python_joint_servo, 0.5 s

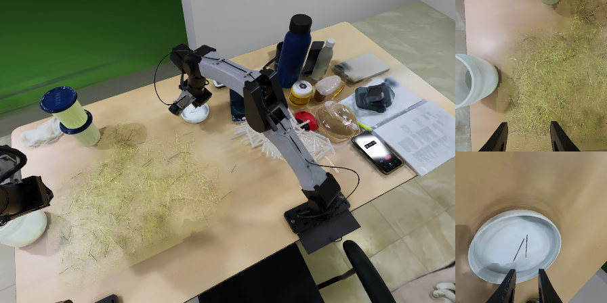R joints 21 147 138 -64 1 -95, 528 -154 52, 27 9 -96, 86 42 28, 26. L joints -11 69 68 -65 -4 -10, 265 308 202, 41 -1 -91, -1 -100 1, 46. Camera -107 -8 742, 48 -21 -85, -42 -91 -1
right.servo_j([0.359, 2.568, 2.404, -1.118, 0.010, -1.663])
right.gripper.move(0.026)
left.servo_j([-0.199, 1.196, 1.180, -1.134, -0.075, -0.171])
left.gripper.move(0.046)

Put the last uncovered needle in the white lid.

right.servo_j([0.389, 2.276, 1.962, -1.041, 0.011, -1.675])
